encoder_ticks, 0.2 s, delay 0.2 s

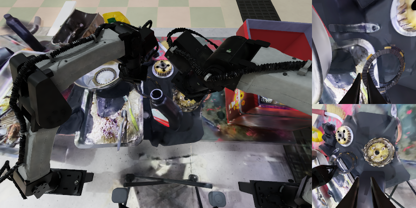R joints 52 117 106 -59 13 85, 319 -50 156, 39 13 -91, -50 -80 -33, 25. L joints -36 137 125 -76 -7 -31, 393 141 71, 9 9 -99, -8 -99 -10, 13. Camera 61 19 572, 42 5 -91, 5 -100 -3
2644,3376,3255,1377,2197,3011,25,1638,3612,3467,1181,1966,1692,13

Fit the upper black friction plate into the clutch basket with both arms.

2605,3431,3289,1411,2159,2918,25,1660,3528,3408,1243,2047,1804,7
